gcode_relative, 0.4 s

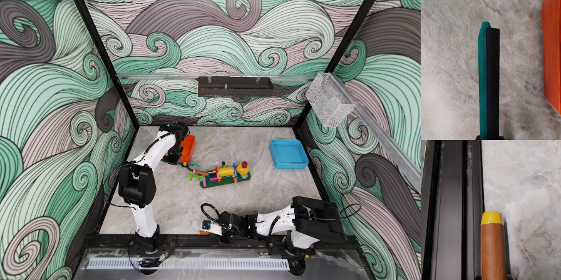R 49 51 15, 2 71 -71, 100 -5 -1, 17. L 342 243 146, 6 20 -98, 97 -26 0, 12. Camera -135 54 887, 65 0 -76, 1 -100 1

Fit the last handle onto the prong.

T1 G91 G1 X11.3 Y-4.8 Z24.3 A0.3 B2.9 C-0.4 S0.0
T2 G91 G1 X0.0 Y0.0 Z0.0 A0.0 B0.0 C0.0 S0.0
